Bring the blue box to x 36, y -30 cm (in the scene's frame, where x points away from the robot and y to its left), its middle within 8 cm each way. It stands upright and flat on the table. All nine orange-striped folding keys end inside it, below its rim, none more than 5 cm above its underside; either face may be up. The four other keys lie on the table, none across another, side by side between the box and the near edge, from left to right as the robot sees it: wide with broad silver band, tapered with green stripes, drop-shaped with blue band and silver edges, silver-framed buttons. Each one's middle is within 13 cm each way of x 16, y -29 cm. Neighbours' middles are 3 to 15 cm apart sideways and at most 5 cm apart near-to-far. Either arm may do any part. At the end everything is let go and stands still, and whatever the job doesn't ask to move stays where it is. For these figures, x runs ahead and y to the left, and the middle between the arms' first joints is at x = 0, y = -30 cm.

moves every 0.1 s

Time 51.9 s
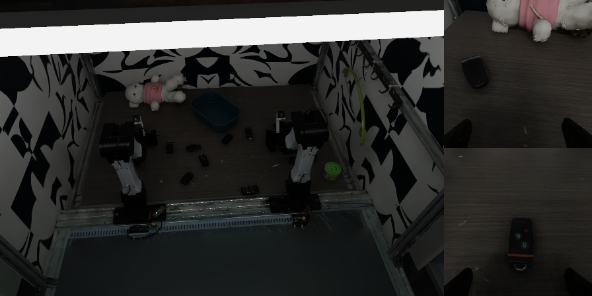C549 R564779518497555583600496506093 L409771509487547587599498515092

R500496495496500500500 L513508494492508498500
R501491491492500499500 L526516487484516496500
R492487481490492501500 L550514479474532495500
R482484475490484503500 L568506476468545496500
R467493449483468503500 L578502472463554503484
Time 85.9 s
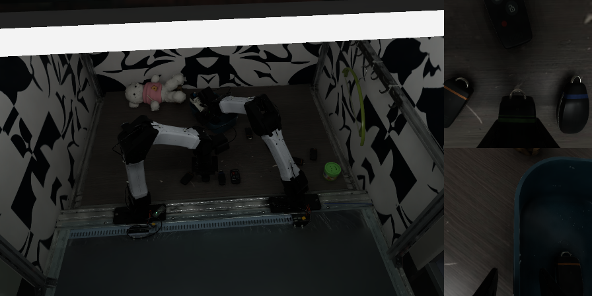C549 R474775538464578551574491567042 L483777454500599514600500504033

R501498500 L498517498501495500490
R501498500 L496511499501497500490
L497508500
R500498500 L498507500
R501498500 L497507500
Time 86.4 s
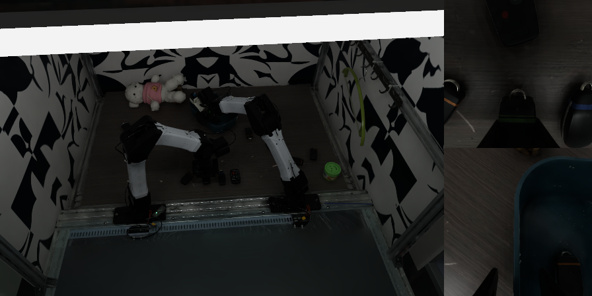C549 R474775538464578551574491567042 L483781454500599515600499507033

L496507499
L495505499501500502529
R500498500 L495504499500500502529
R500497500 L495503499500500502525
R500497501 L496503499
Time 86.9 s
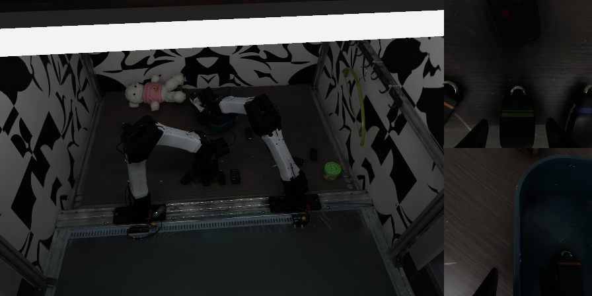C549 R474775538464578551574491567042 L483782454499599515600499508060

R500497501 L496502499
R500498500 L496502499
R500498500 L496502498
R500497501 L497502498
R500498501 L498501499
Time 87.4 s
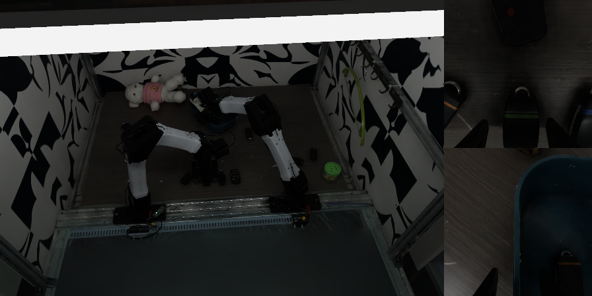C549 R474775538464578551574491567042 L482782454498599515600501508060

R500498500
R500498500
R500498500
R500498500
R500498500
R500498500
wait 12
R500498500500500500460 L496488497499500502500
R500498500500500500460 L491476495498500504500
R500499500500500500479 L487463500499503501500
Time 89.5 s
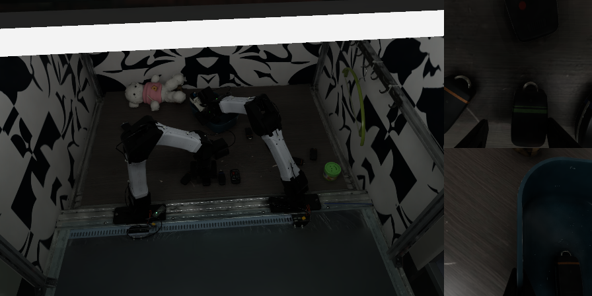C549 R474774538465578551574490567004 L480782453495599513600504507060

L486453508501505497500
L466461517502513495500
L448475525502519494500
R501494498498500500497 L429490526500526496500
R503486495497500499497 L423498523499532498500
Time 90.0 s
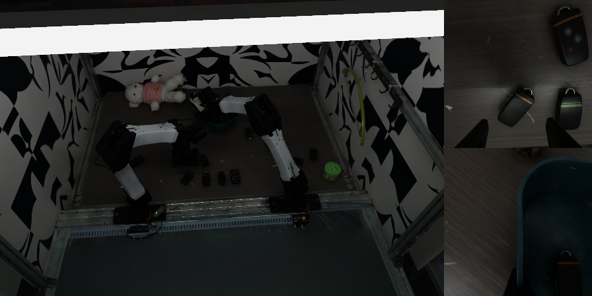C549 R474774538465578551574490567004 L459770461500599514600501498060

R501467488498497500497 L427498524500536497500
R498449482499493501497 L429497525501540496500
R494447466501485504497 L429496527502542496500
R489448454504478507498 L428496528503544496500
R489462440506472507498 L431497529504545497500
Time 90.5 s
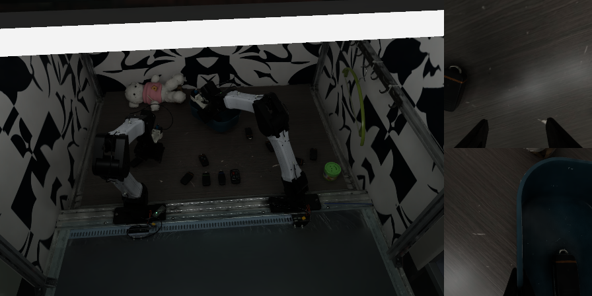C549 R477762525459581542566495575004 L424771470505599510595498470060

R489477433506469505498 L432498533505544498500
R488492436508468505498 L449500530506539498500
R488498441509469505498 L464502524507532498500
R488509456510474506498 L485500516507524498500
R487517470510479506498 L496497514507516498500
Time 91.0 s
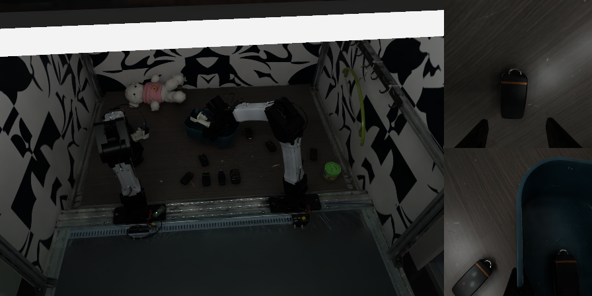C549 R479767498447581524538497592004 L405774476508600506580497441060

R487516488510487506498 L500494513507510498500
R489513499509492504498 L501493514507505497500
R489504504507495504498 L501493513507503497500
R491504504505496503498 L501494513507502497500
R491505503504496502498 L501495510505501498500
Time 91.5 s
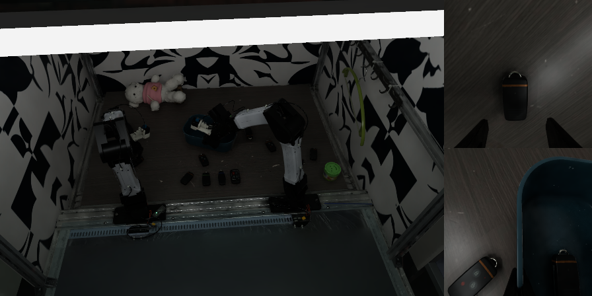C549 R479771495444579524532494594004 L405773477510599508577498436060

R491506503504496502498 L501496507504501498500
R492507503503497502498 L500497504
R492508503503497502498 L500499502
R492508502502497501540
R493507502502497501540
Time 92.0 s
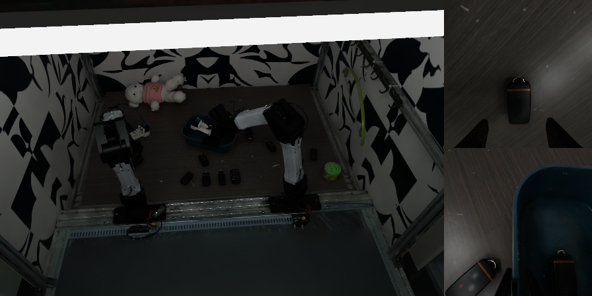C549 R478771496443578525532493595028 L406772479512599511576498435060

R493508501502497500540
R495510500501497500515
R496511499500497499508
R497511498
R498510497
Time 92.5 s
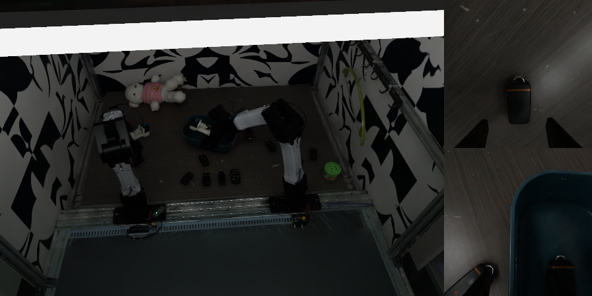C549 R477772496442577526531491595055 L406772479512599511576498435060

R498505498
hold
hold
hold
hold
R503491498499501499500 L501506501501499501500
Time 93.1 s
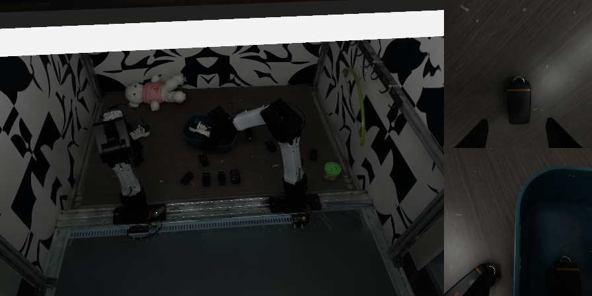C549 R477774496442578524529492595055 L406772479512599511576498435060

R507483496497501497500 L501512504502499502500
R524470496496506493500 L501523503
R539456498496511490500 L501531501
R562458501495519488500 L501531497498499500500
R580468505494526486500 L501528494497499500500
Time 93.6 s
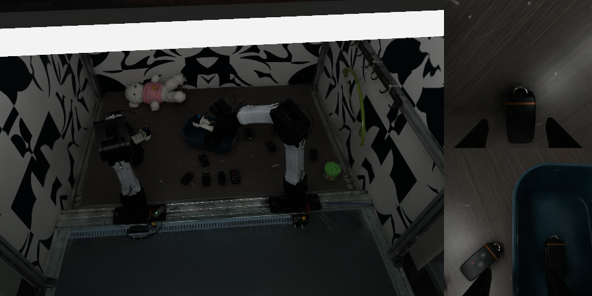C549 R485763494450583525535493593055 L406780480511599512576499436060

R595486506490531484500 L501518495
R601500501487533482500 L501511496
R601507496484533483500 L500508497
R599507494484532485500 L501507496
R596514496484532488505 L501508495
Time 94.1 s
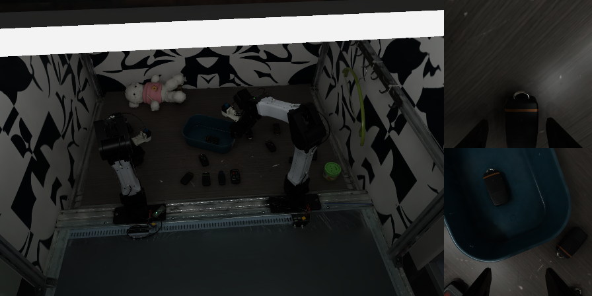C549 R518761500473592528567497574056 L406781480511599513577500436060

R594523497485532489505 L501508494497500500500
R590534494484531491500 L501507494
R586538492483529492500 L501504496
R566528492486522493500 L501502498
R548519492488516495500
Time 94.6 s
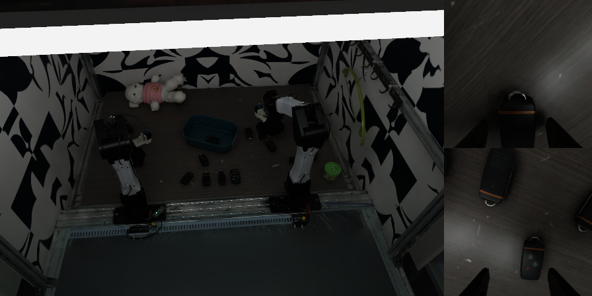C549 R550771502489598519589501545060 L406783478511599511577499436060

R527509490492509496500
R515504489494505497500
R510502489495503497500
R510502490496503497500
R509502490496503497500
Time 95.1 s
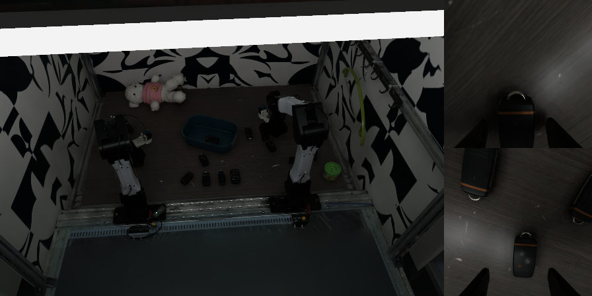C549 R552772502491598517591501542060 L406783478511599511577499436060

R509502490496503497500
R509502491496503497500
R507501493497503498500
R504501496
R501500498
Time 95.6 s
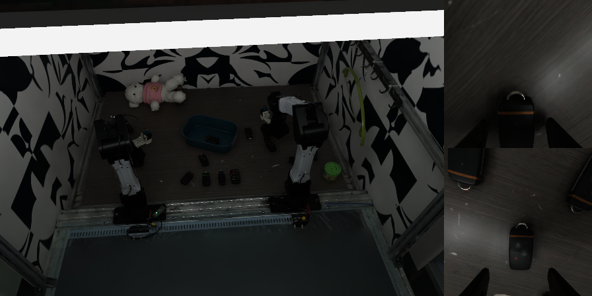C549 R554773500493599513592501540060 L406783478511599511577499436060

hold
hold
hold
hold
R499502505502502501500 L500499500500500500460
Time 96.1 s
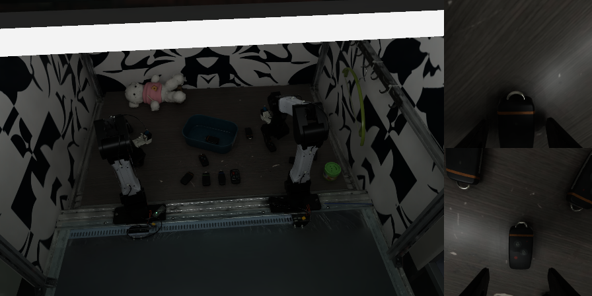C549 R555773500494599513592501539060 L406783478511599511577499436051

R499505511502504501500 L500499500500500500460
R499510512503503501500 L500499500500500500460
R499515512503502501500 L500499500500500500470
R499522509503501500500 L502488495497500499470
R499526508 L503476490495500498470
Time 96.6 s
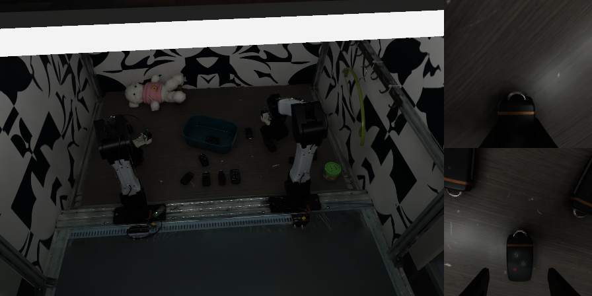C549 R554776501494599514593501537060 L406783478511599510577498436031

R500525505501501500500 L509452495496493499490
R500520503500501500500 L514431504498485501490
R499512504 L531428521502467504490
R499506505 L543438532504449506490
R499503505 L557465534503434504490
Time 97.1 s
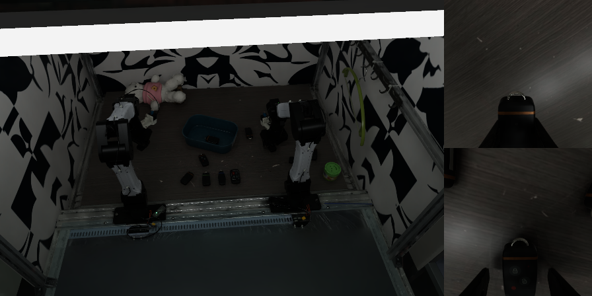C549 R555783500494599513593501536060 L419761486506599514590501456031

R499503504 L560483537503422502490
R500503503 L559495534500415502490
R499503503 L563497533499409504490
R500503503 L570493536500405505490
R500502502 L575491536501402507490
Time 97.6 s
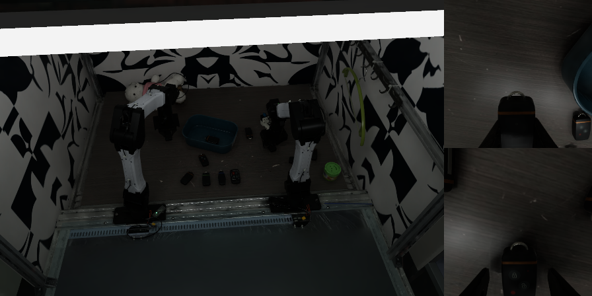C549 R555784501494599514593501536060 L443760498494599509595503530031

L576494542503404504490
L576497545506407502490
L559513538507424500490
L540527529507441499490
L513543511504462501490
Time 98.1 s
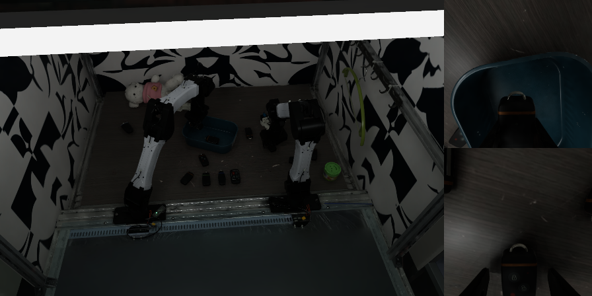C549 R555784501494599514593501536060 L471766514490599507546498589031

L495549502502478503490
L489540501502488503490
L491529503502493503490
L492514506503496502490
L492506505502497503490
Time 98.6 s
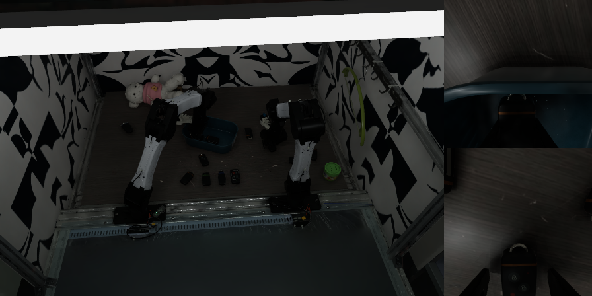C549 R555784501494599514593501536060 L470780512487599504534501594031

L491505503501498503490
L491504503501498503490
L490504502500499504490
L490503502500499504490
L490502502500499504514
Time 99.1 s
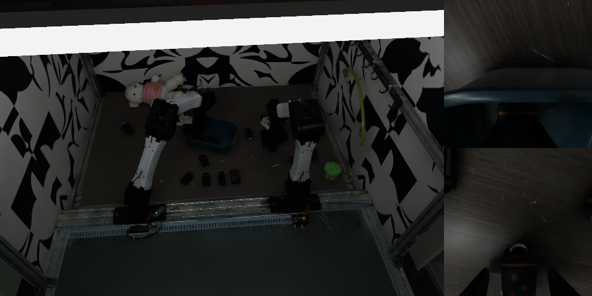C549 R555784501494599514593501536060 L470781512487599504533500594031

L490502502500499504513
L490502501500499504511
L490502501500499504500
L491502501500499503500
L493503500
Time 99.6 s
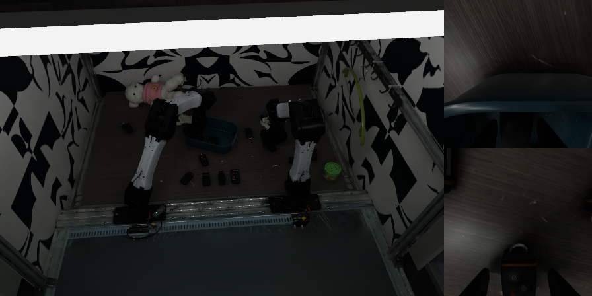C549 R555784501494599514593501536060 L468781512485599505533500594042

L495503499
L498502499
hold
hold
hold
R500500500500500500460 L499489496498500501500
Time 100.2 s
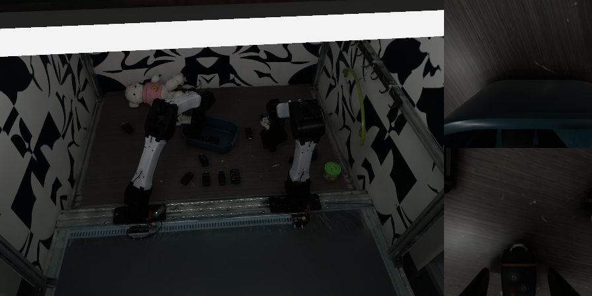C549 R555784501494599514593501536052 L467781512484599505532501595042

R500500500500500500460 L497478492496500502500
R500500500500500500460 L497456489497505502500
R500500500500500500470 L498437487499510501500
R501490495498500500470 L498427472502527502500
R501480490496500499470 L497416460505541501500
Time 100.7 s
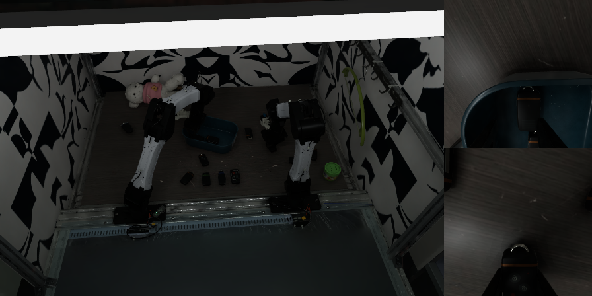C549 R555783500494599512593501536031 L465769508481598503542505590042

R495458489495496499490 L503425449509556500505
R488437492496492500490 L508443448512565498505
R465430503500481501490 L511479449514570498510
R444434509502471502490 L515503454516572497508
R425459509500462502490 L515523453516573496510
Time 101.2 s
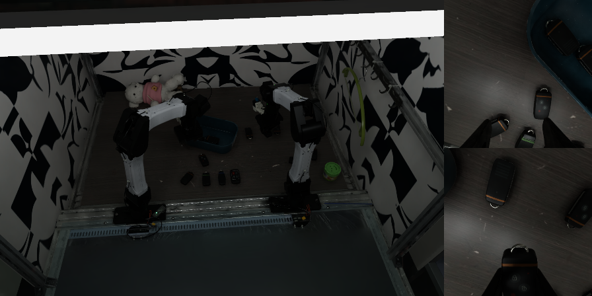C549 R544761506492599514586500551031 L463759480491598519594502535055

R418483509498458501490 L517530452515573494507
R418501506495456500490 L515529451513571493500
R420504504495455499490 L515524451511569492500
R427500509499459501490 L515510466510555493500
R433498512502463503490 L514499477508543494500
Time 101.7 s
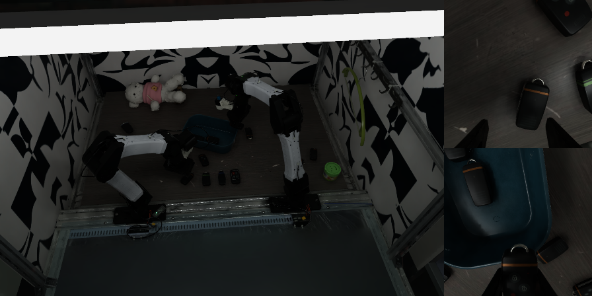C549 R515760512488599507552500585031 L458775457506597522593502464060

R454512510503474504490 L518490494507527493500
R470526508503483504490 L517490500506517493500
R485542501501490503490 L516490503505510493500
R489551498500493502490 L514491503504507493500
R493547495499495501490 L514490503504505493500
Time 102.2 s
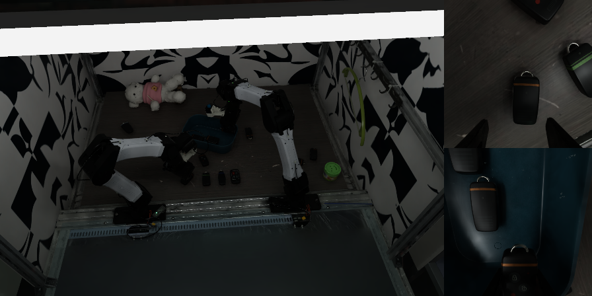C549 R506772514486599506534499594031 L460774455512597523584503446060

R493536495498496502490 L514490503504505493500
R492519497499497502490 L512491502503504494500
R492509497500497502490 L508494502502502496500
R493506496499497502490 L505497501
R494507495499497502490 L503498501
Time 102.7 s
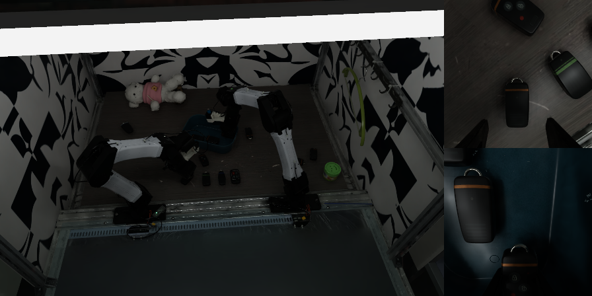C549 R505778514486599505533500594031 L463772455518595525582500443060

R495507494499497502490
R495507494498497501490
R495505494498497501514
R494504495499497502513
R494504495499497502511
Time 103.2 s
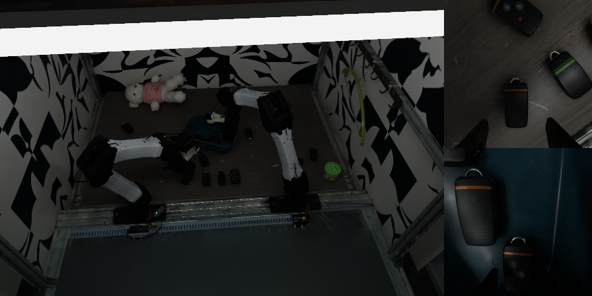C549 R505779514486599505533500594042 L463772455518595525582500443060

R495504495499497501500
R495503495
R496503495
R497503495
R498503497
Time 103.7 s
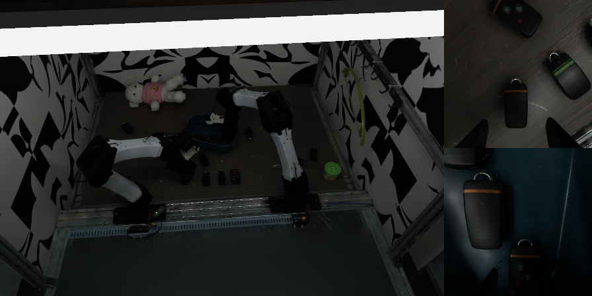C549 R504780513485599504531501595042 L463772455518595526582500443060

R500502499
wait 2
R502490497498501499500 L503506504501500499500
R505479493496501498500 L507512508502500498500
R512456492496504498500 L506522508502500497500
R518436492498507499500 L503531505
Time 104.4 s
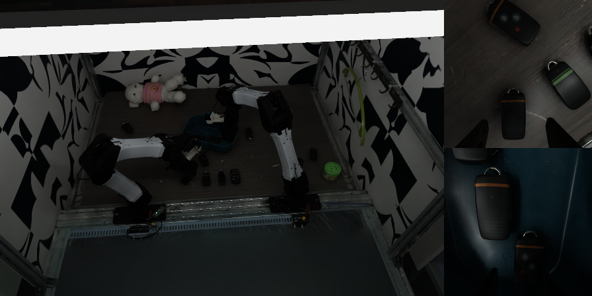C549 R505776511487599500531504595042 L465775457520594527582499443060

R537430492501516500500 L497532498499501501500
R555428491505525502500 L495527496498501502500
R575444489506534502500 L497517498
R586466485505539501500 L497511499
R588485480502540499506 L497508499
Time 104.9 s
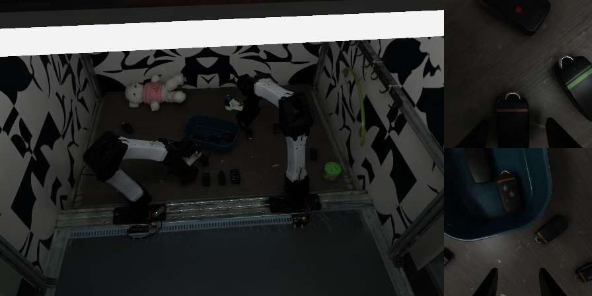C549 R524758507485599507555502584042 L465781456518595526582500443060

R586493480501540499506 L496507498
R584492484503540499509 L495508497
R585489485505540499506 L495508496
R585492489507540499509 L495507497
R584497490508539498506 L497504499
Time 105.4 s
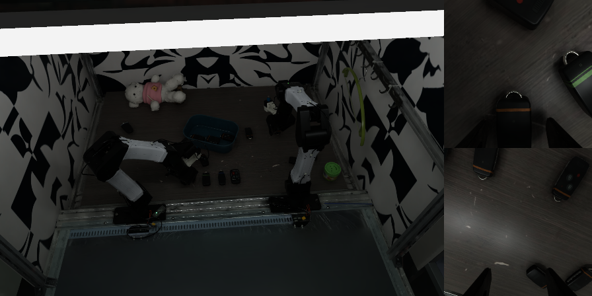C549 R558758498490599510589504546055 L464783456518595525582500442060

R586515490508538497505 L499501500
R586528490508537497500
R583534486505536496500
R580531485504534496500
R561516490504526496500
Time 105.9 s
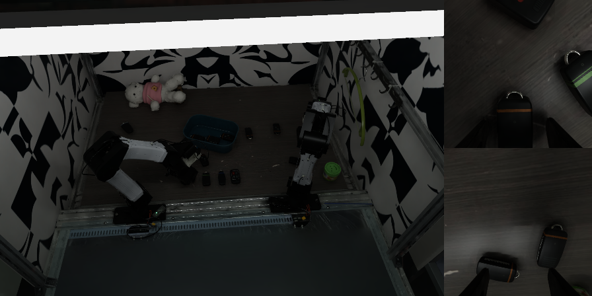C549 R593772489497599514600504494060 L464783456518595525582500442060

R545508492502519496500
R524500497502510497500
R513497499501506497500
R508497499501504497500
R508497499501504497500
R508497499501504497500
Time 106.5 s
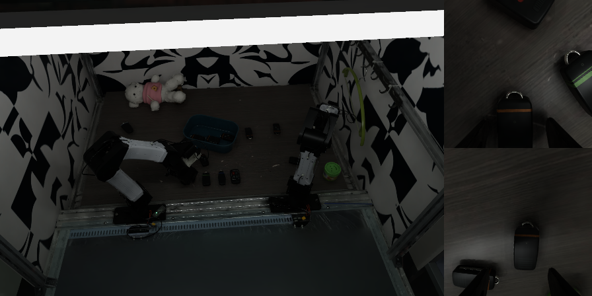C549 R599774488499599515599503484060 L464783456518595525582500442060

R508497499501504497500
R507497498500503497500
R505497499
R503497499
R501497500
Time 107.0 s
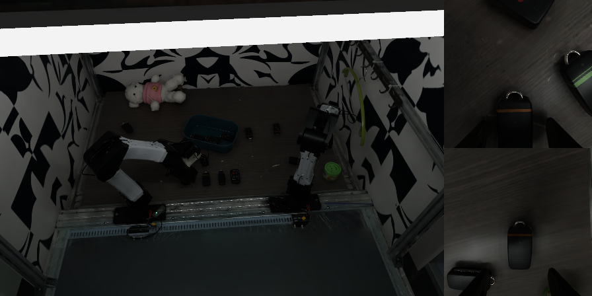C549 R601774487502599514598501482060 L464783456518595525582500442060

R500497500
R500497501
R500498501
hold
hold
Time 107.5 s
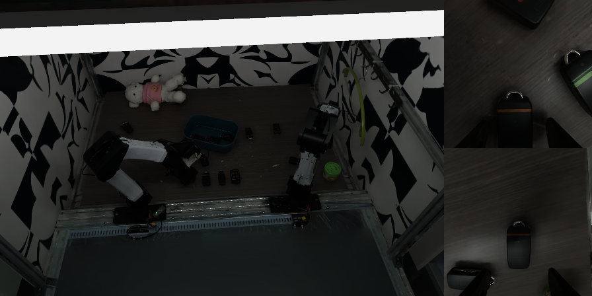C549 R601773487503599515598500481060 L464783456518595525582500442060

R501502506501500500500 L500500500500500500460
R503504511502501500500 L500500500500500500460
R504510512 L500500500500500500460
R504515511 L500500500500500500470
R502523509502500500500 L495489495498500502470
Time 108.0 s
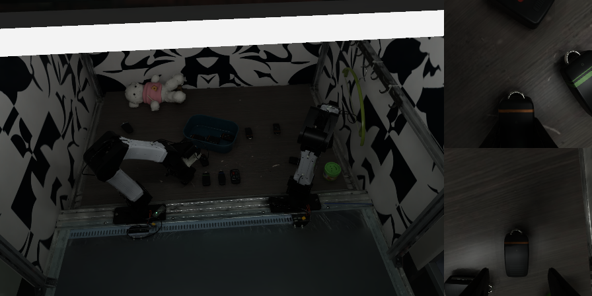C549 R603775490504599517598500480060 L463783456518595525582500442031

R501529506 L490478491496500505470
R498529501499500501500 L502452500497506502490
R497525499498500502500 L518430513499513497490
R498516500 L544430535502530490490
R498511500 L558443548503545487490
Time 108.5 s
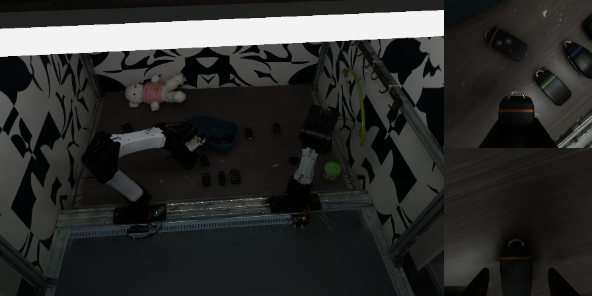C549 R602782489503599516598500480060 L468765460523594524576498435031

R498508501 L564472555502557489490
R497508500 L567488556503564489490
R497508499 L564493552501567489490
R497508499 L560493548499568488490
R497507499 L555500548503562488490
